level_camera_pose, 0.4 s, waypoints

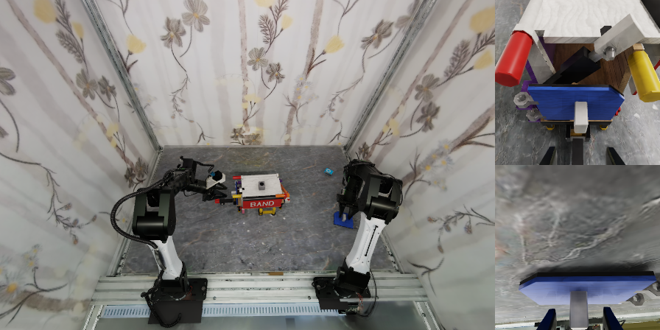R 459 861 414, -10 85 -51, 96 -4 -27, 35. L -96 775 485, 87 49 6, 8 -1 -100, 37. Camera 893, 1 77 64, 100 -1 0
R615715353490585449596496473035 L476694371587549506508499400037

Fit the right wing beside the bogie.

R615716354490586451596496474035 L476694371587549506508499400038
